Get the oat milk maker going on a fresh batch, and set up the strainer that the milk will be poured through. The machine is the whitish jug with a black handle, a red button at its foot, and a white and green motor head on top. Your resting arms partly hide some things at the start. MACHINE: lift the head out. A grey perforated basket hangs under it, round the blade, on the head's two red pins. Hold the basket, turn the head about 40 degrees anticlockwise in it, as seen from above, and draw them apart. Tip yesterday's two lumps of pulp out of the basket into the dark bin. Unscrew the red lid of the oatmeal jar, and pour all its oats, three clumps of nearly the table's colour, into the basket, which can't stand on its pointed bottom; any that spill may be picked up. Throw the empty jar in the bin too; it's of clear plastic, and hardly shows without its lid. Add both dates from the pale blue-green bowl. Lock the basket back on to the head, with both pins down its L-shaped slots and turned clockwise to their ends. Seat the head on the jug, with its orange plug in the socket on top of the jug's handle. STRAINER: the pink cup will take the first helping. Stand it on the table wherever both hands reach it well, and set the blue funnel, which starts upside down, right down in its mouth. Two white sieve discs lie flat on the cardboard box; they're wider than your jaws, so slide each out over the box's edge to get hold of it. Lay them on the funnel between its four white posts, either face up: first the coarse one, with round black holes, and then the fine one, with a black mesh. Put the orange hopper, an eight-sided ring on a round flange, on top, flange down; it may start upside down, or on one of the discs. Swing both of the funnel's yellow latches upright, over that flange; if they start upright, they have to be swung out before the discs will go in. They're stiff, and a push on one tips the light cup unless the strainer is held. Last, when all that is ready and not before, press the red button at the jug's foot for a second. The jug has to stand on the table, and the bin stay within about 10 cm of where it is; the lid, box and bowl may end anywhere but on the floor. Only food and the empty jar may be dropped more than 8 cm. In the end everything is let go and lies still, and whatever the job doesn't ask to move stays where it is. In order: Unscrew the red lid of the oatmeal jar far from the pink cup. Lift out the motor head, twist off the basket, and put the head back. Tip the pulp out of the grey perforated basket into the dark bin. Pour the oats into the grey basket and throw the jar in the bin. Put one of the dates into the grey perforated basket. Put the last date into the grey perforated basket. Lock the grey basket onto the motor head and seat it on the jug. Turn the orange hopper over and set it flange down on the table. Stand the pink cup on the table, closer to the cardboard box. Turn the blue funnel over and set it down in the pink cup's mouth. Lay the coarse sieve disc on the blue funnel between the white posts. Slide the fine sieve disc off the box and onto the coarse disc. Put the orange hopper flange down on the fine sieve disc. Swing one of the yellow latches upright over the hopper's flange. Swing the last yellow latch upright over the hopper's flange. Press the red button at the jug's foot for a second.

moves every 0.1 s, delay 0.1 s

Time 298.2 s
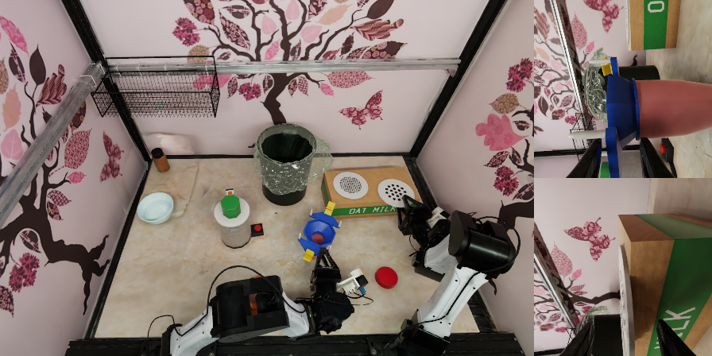C550 R618700392483505598499600494054 L540701341502502600492600498036

L500494488501500495500
L500495483501500495500
L499494480501501496500
L498492480501501496500
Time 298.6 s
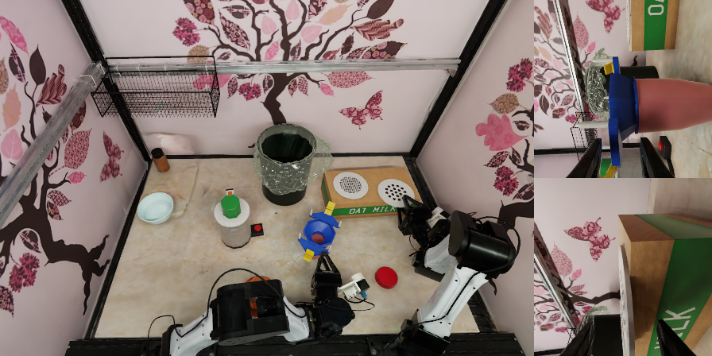C550 R618700392483505598499600494054 L540701337503502600493600498036

L498488480500503496500
L498482479500504495500
L499474478500507493500
L500468477500508491500
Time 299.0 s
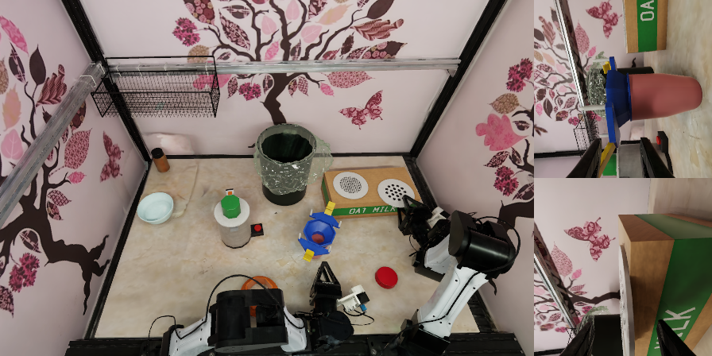C550 R618700392483505598499600494054 L539702330507502600489599498036

L501461482498509488500
L503458488496510486500
L501452499493510481500
L499451506490511478500
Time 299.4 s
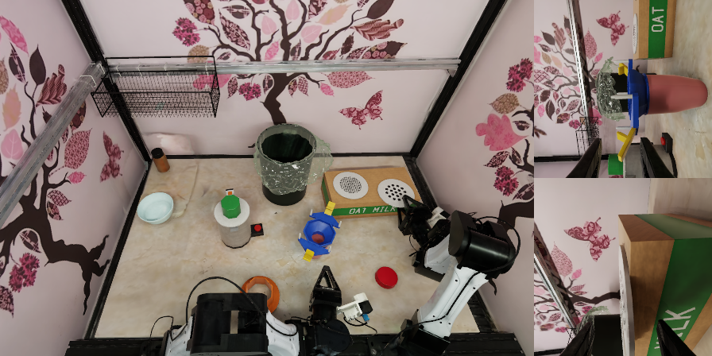C550 R618700392483505598499600494054 L539692324515503599497600497036

L490458515486510478500
L482465523483509479500
L474479526481508481500
L470489525479508482500
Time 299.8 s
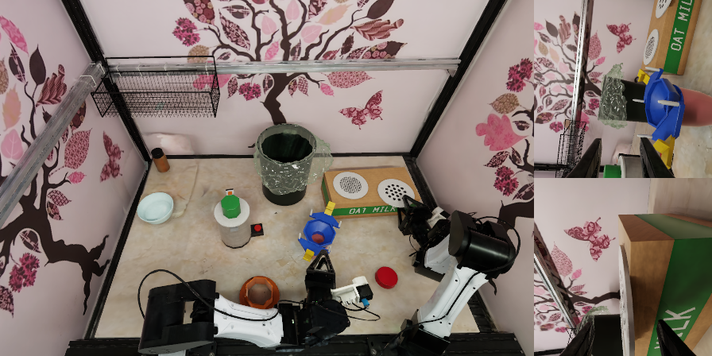C550 R618700392483505598499600494054 L535677329524510597518597485036

L480500515483507487500
L479505512482506487500
L477508511480506486500
L467511512477504484500
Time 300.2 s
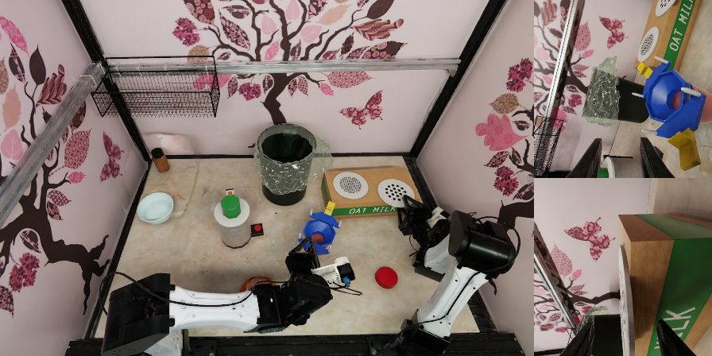C550 R618700392483505598499600494054 L527675335529523593528591469036

L464510509476503482500
L468516500475503482500
L471524494474503484500
L473529487473502485500
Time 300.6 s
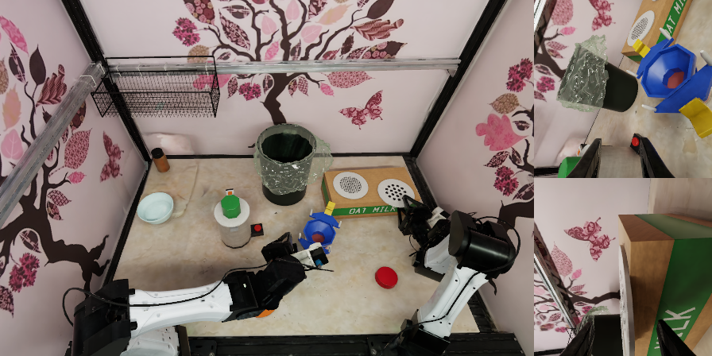C550 R618700392483505598499600494054 L514679339533538586540577450036

L473531483472501485500
L473530479472500485500
L474530477473498486500
L483520481480499488500
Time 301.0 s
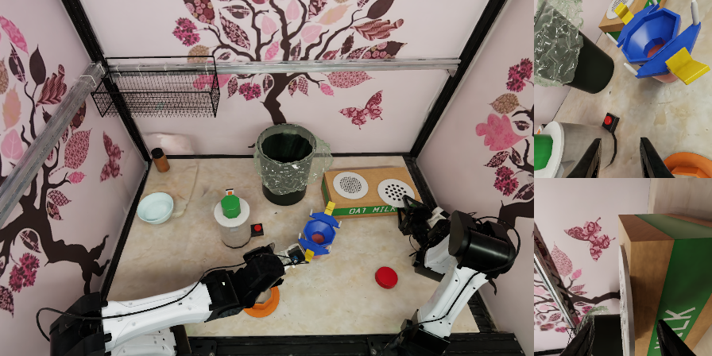C550 R618700392483505598499600494054 L504688336537556574548557433036

L484520479480498489500
L482520477479498489500
L485514481483498490500
L484516478482497490500
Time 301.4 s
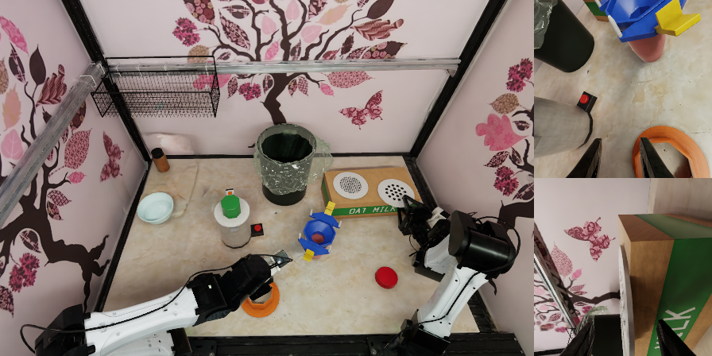C550 R618700392483505598499600494054 L497695330540567563553539425036

L484517475481497491500
L485515478483497492500
L486513479483497492500
L488512480485497493500
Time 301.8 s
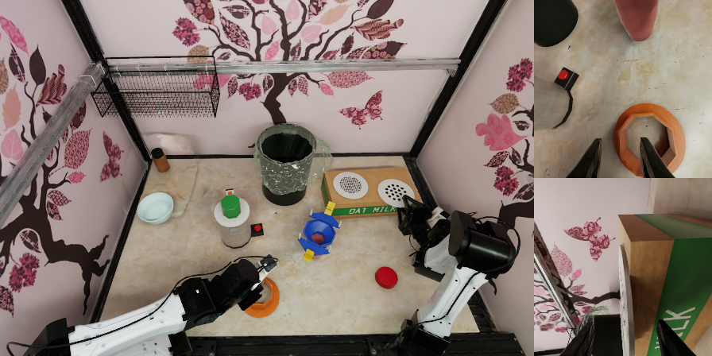C550 R618700392483505598499600494054 L492700324542574553558524422036

L489511481486497493500
L491509483488498494500
L493506487490498494500
L495504489492499495500
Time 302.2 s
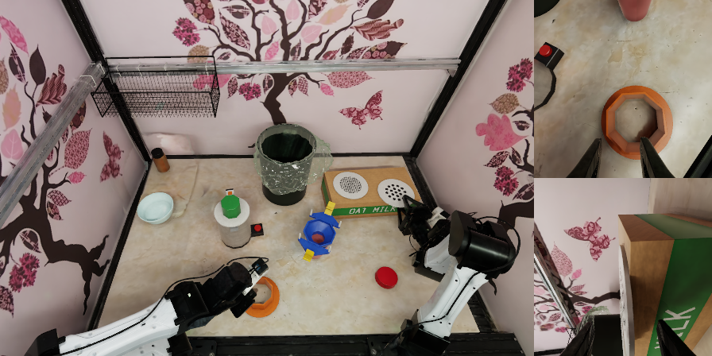C550 R618700392483505598499600494054 L487704319542579545561512421036

L496502490493499495500
L497501491494499495500
L497501492494499495500
L497501492495499495500
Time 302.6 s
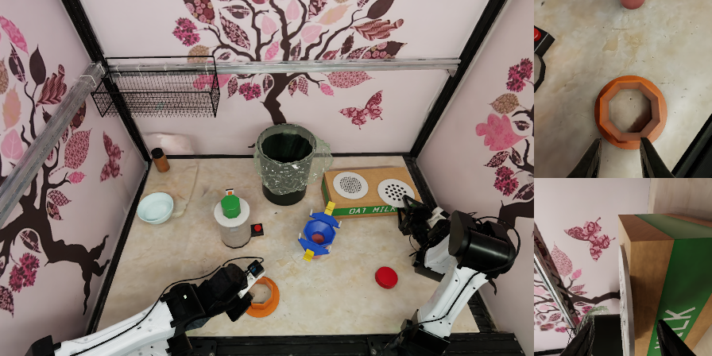C550 R618700392483505598499600494054 L485706317543581540562505422036

L498501493495499496500
L500499495497499496500
L501497498498499496500
L501496499499499497500
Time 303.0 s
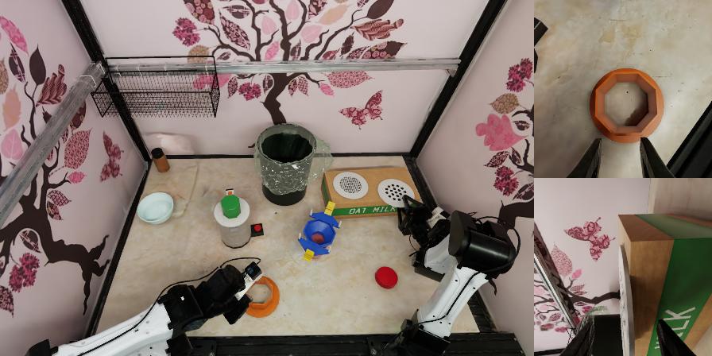C550 R618700392483505598499600494054 L484708315544582537563502422036

L502495500499500497500
L502495500500500496500
L502495500500500496500
L502495501500500497500
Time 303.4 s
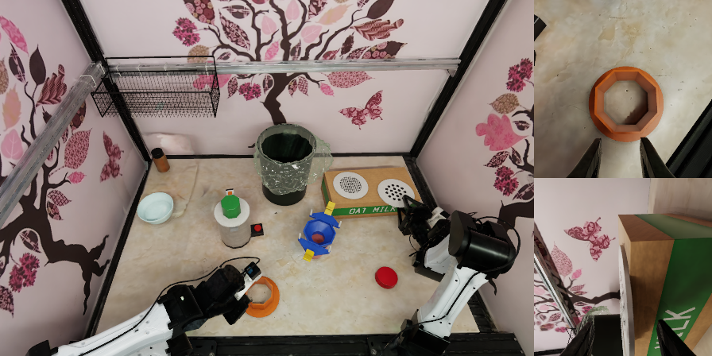C550 R618700392483505598499600494054 L484708315544582536563500422036

L502497500
L501498500
L502498500
L501498501
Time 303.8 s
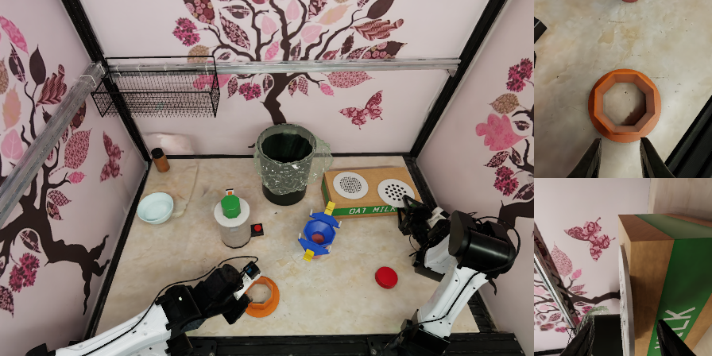C550 R618700392483505598499600494054 L484707315546581536563499422036

L501499501
L501498501
L501497501
L501498501
L501498501
L501498501
L501498501
L501498501
L501498501
L501498501
L501498501
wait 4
R500497500500500500460
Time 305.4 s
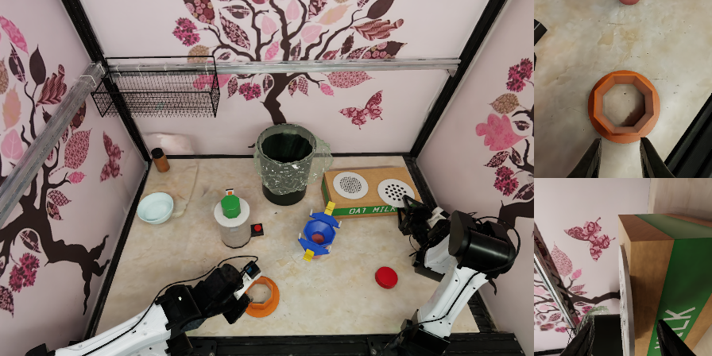C550 R618700392483505598499600494054 L485706315546581536563499422036

R500492500500500500460
R500493500500500500464
R500496500500500500485
hold
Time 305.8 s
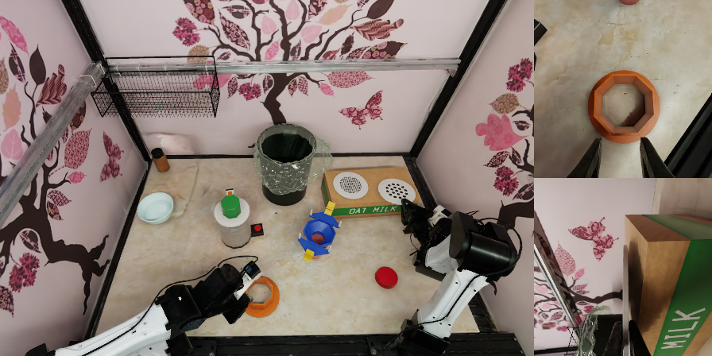C550 R618697392483504598499600496004 L485706315546581536563499422036

R500504500
R500503500
R500503500
R499497498
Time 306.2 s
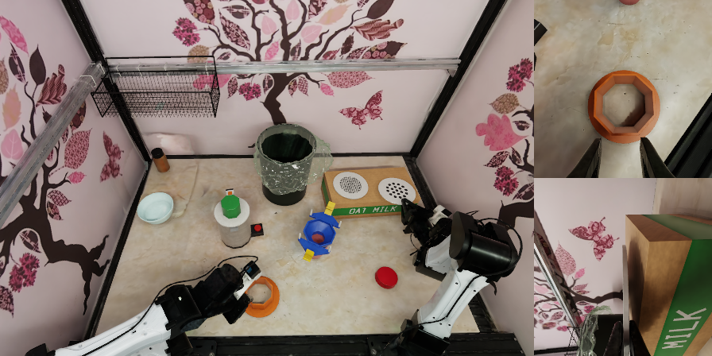C550 R618697392483504598499600496004 L485706315546581536563499422036

R499489495499499500497
R493477490499496500497
R487466487500494499497
R473463483500489499497
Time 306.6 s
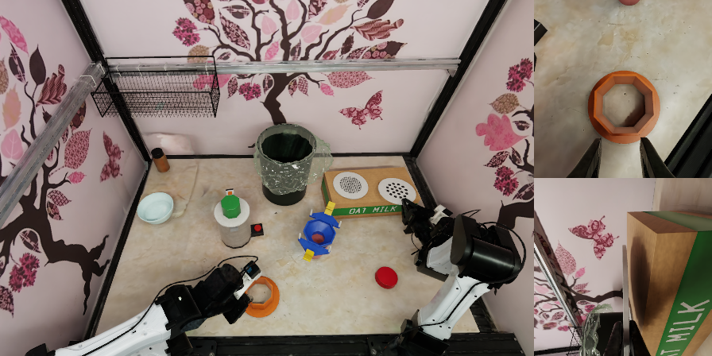C550 R616693391482505598499600495004 L485706315546581536563499422036

R462469480498485500497
R457480479495482500497
R454488480494481501497
R456492481493482501497
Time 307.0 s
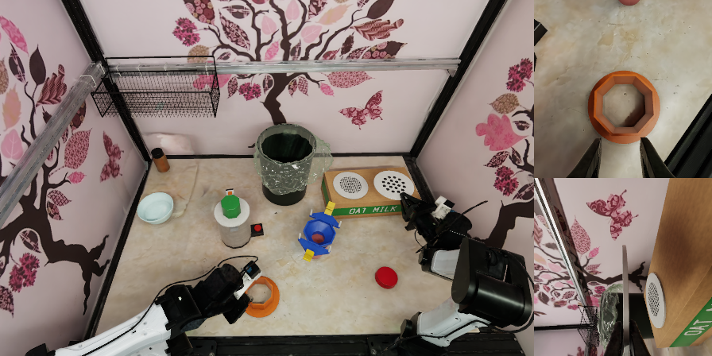C550 R607679385470502595502600498004 L485706315546581536563499422036

R468499486494486501497
R468497485494486501497
R467495483495486500497
R460489480496483500497
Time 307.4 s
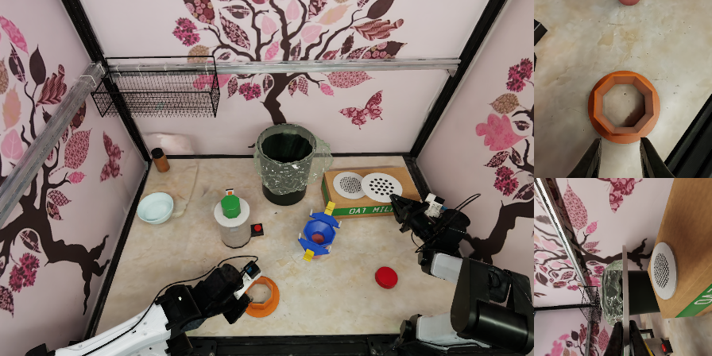C550 R596676381457506590502600494004 L485706315546581536563499422036

R468489484498486500497
R468492484497486500497
R467493483496486499497
R461487480497483499497
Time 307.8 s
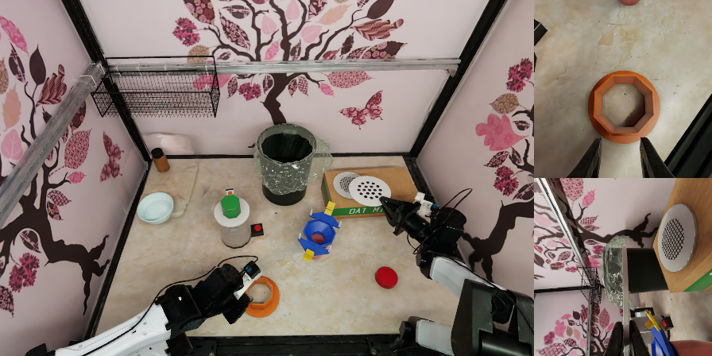C550 R585673376445508583503600493004 L485706315546581536563499422036

R470486484499486499497
R470487484499486499497
R468489482498485498497
R461487478498483498497
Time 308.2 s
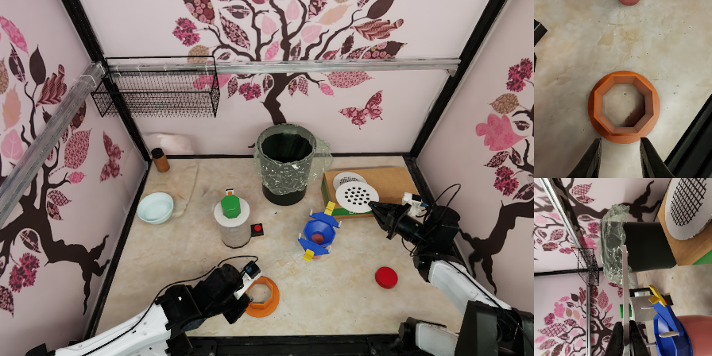C550 R574671371434511574505599491004 L485706315546581536563499422036

R471486484500487498497
R472491483499487498497
R472496482498487497497
R469496480498485497497
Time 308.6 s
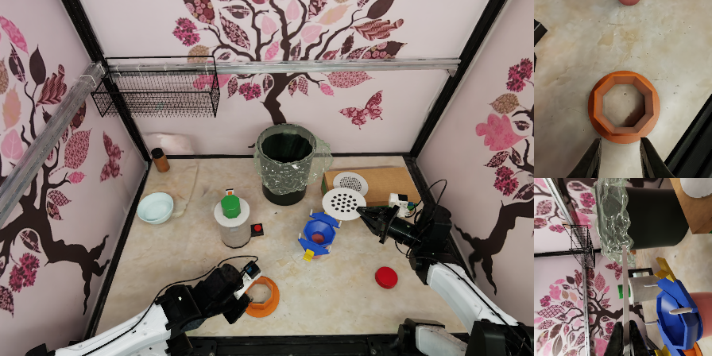C550 R564670365424514564509599489004 L485706315546581536563499422036

R477493485500488498497
R483495489501491499497
R485498491501492499497
R484499490501492499497
